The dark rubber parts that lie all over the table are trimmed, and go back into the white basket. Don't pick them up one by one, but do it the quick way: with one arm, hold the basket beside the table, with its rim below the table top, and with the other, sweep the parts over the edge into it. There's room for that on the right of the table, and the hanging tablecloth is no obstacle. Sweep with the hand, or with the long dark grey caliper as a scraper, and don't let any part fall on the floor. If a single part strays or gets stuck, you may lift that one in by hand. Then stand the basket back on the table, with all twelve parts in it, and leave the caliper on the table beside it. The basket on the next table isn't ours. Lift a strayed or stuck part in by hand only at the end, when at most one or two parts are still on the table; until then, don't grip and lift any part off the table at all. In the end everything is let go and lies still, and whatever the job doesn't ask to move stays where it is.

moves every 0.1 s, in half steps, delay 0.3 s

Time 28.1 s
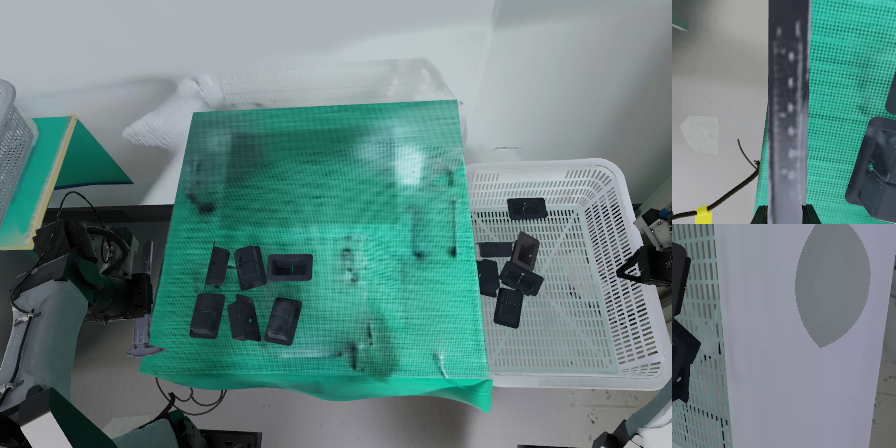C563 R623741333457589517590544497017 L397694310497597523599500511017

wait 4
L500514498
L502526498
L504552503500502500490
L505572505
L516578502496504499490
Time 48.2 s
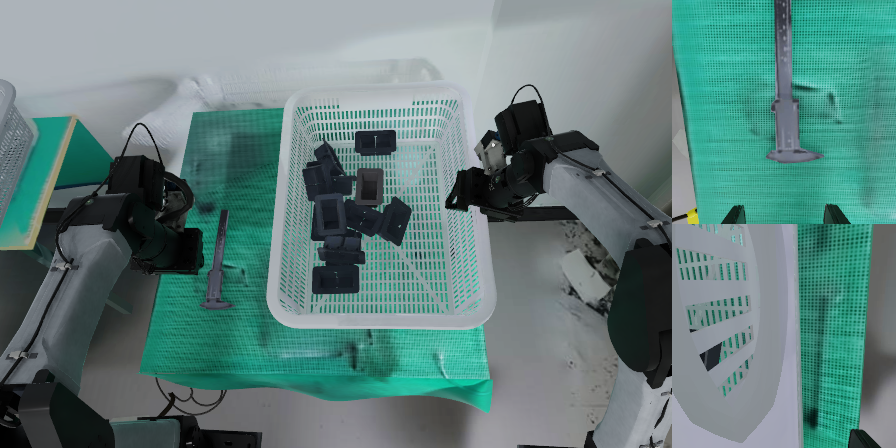C563 R539693349459589518590543494066 L421681322501598518600500496041

R496482499501494504500
R507460495503496504500
R519440494
R533412492506500503500
R543384494512500502500
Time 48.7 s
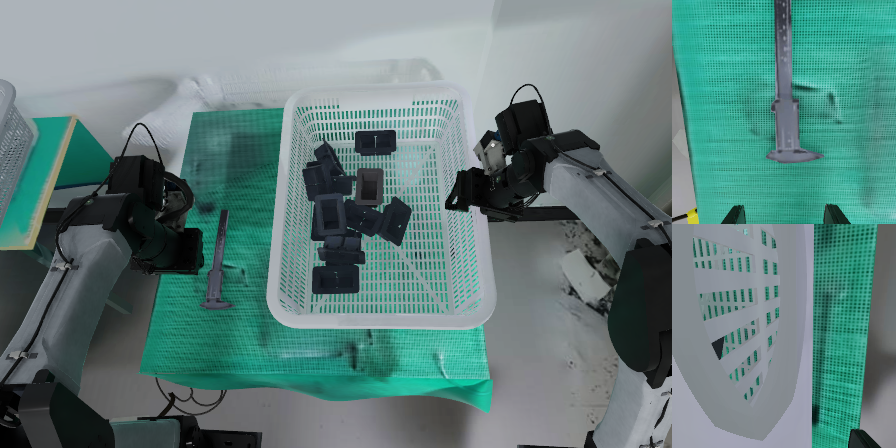C563 R538693348458589516590543496066 L421681322501598518600500496041

R550364507520502503500
R549354511526502503500
R539374511526502501500
R531400510524500501500
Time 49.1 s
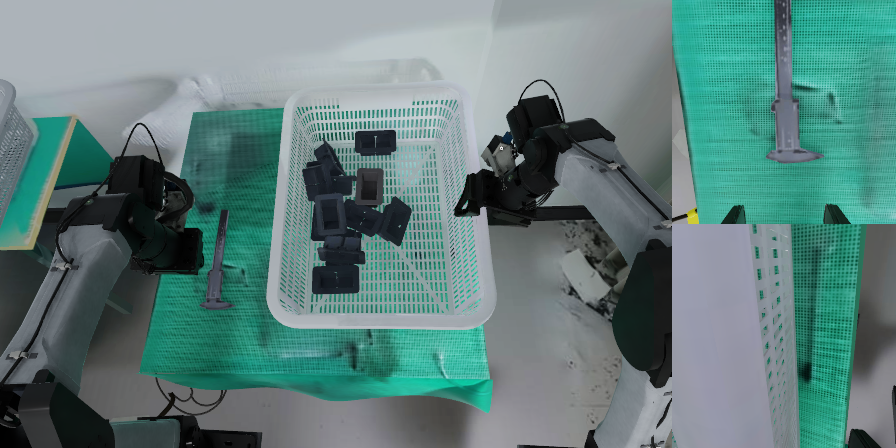C563 R542687342457590506590543493066 L421681322501598518600500496041

R519428509520500501500
R515444510518502500500
R513448510516504500500
R513450508516504498500
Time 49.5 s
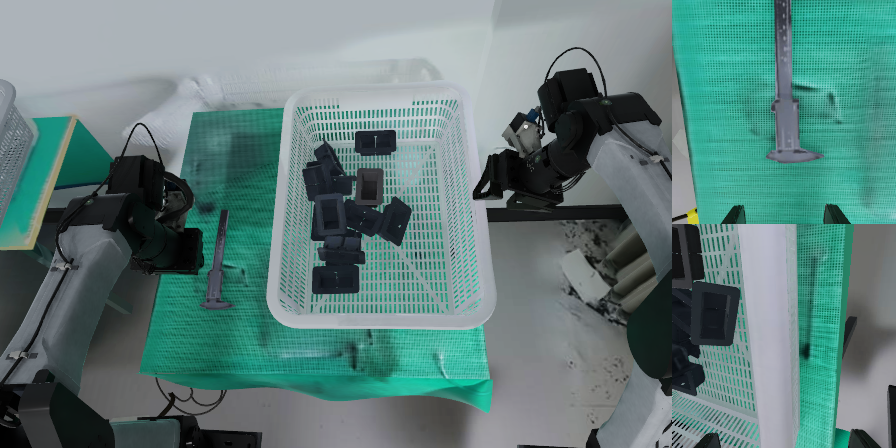C563 R547675342456589510589545495066 L421681322501598518600500496041

R513450510516504498500
R513452510516504498500
R513456508514504498500
R509470505510504499500
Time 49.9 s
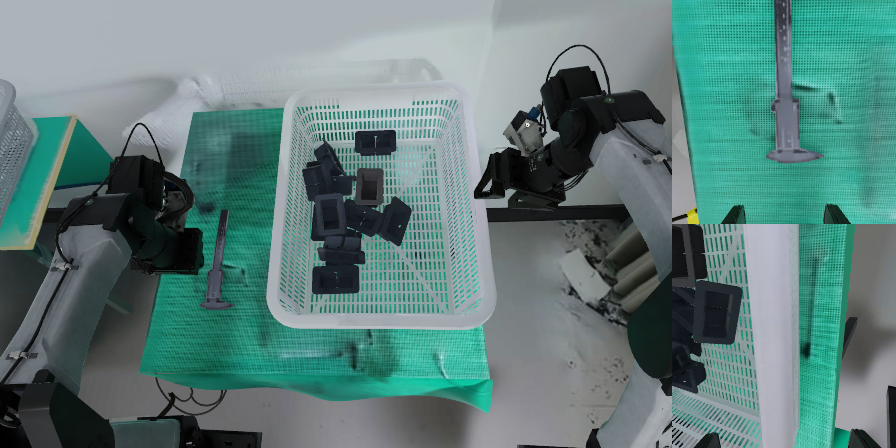C563 R547674342455589510589545496066 L421681322501598518600500496041

R506490503
R504504503
R504506503
R502506502
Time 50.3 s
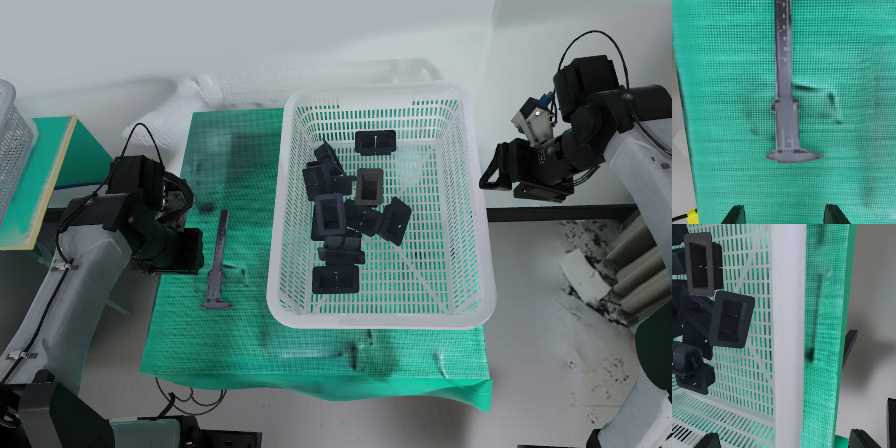C563 R548668343455588517589546498066 L421681322501598518600500496041

R502506502
R500506502
R500506500
R500506498
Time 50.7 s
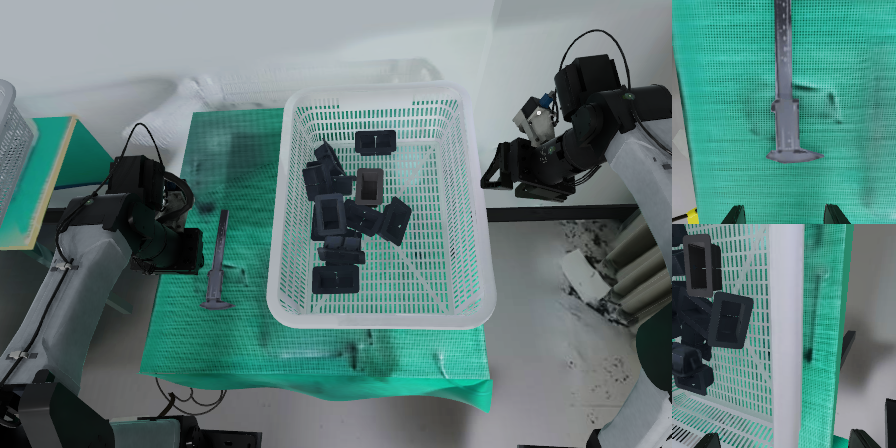C563 R549667343456588517589545498066 L421681322501598518600500496041

R500506498
R500506498
R500506498
R500506498
R500506498
R500506498
R500506498
R500506498
R498506498
R498506498
R498504498
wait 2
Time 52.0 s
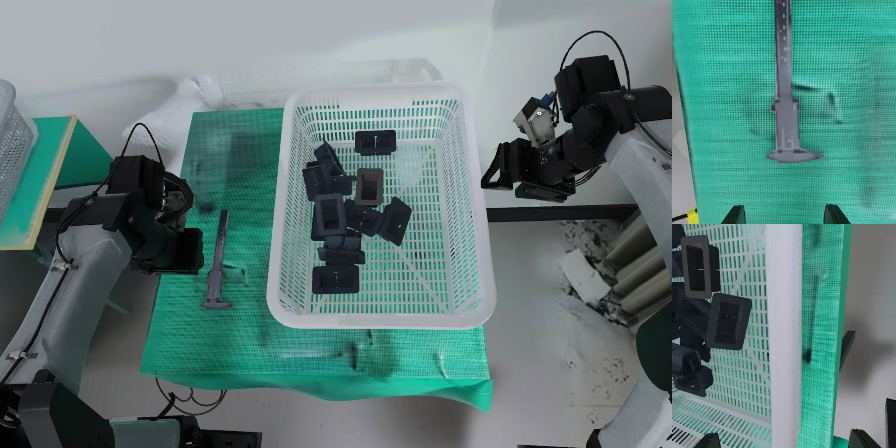C563 R549668343456588517589545497066 L421681322501598518600500496041

done
